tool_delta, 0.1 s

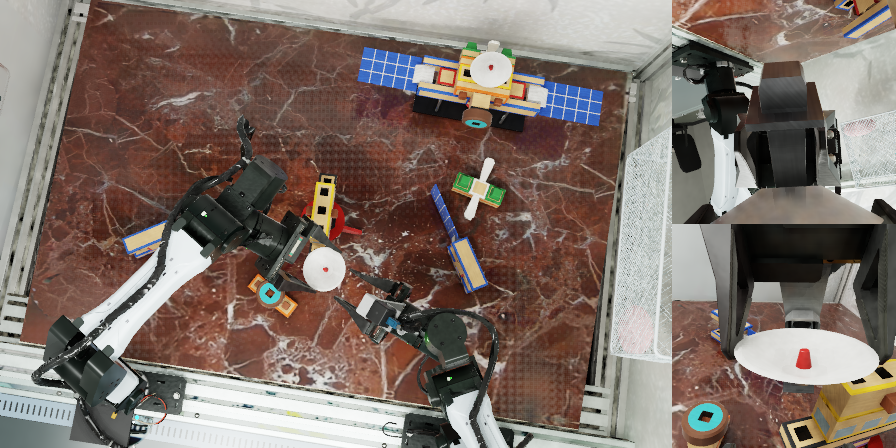R 21 1158 100, -85 11 52, 50 -20 85, 47. L -24 1122 127, 76 53 -37, 53 -20 82, 69. Camera 1361, 0 98 17, 100 0 0

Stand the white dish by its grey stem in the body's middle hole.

R506507501496503499499 L498502499499497501460
